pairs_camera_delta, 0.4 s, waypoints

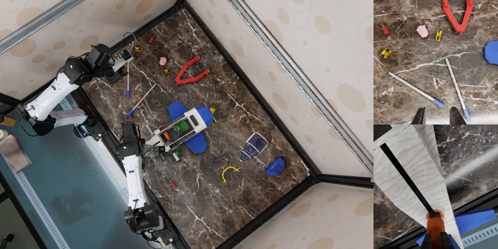R -205 123 1200, 0 16 99, 3 99 -16, 9. L -268 -228 1131, 45 -14 88, 52 85 -13, 24. Camera 1346, 0 -15 -99

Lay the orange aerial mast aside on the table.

R: position x=-2 y=+0 z=-1 rotation rx=+0.1 ry=-7.9 rz=-51.0 grip=-6 | L: position x=+0 y=+0 z=+0 grip=-1
